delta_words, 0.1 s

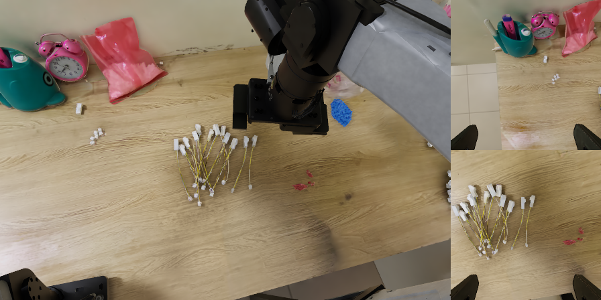R 112 387 235, -1 99 13, 100 1 -2, 92. L -339 255 223, -8 89 45, 98 0 17, 92. Camera 565, 9 90 43, 100 -10 0

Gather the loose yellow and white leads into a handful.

R left 24 down 33 away 7 tipnear 3 cw 4
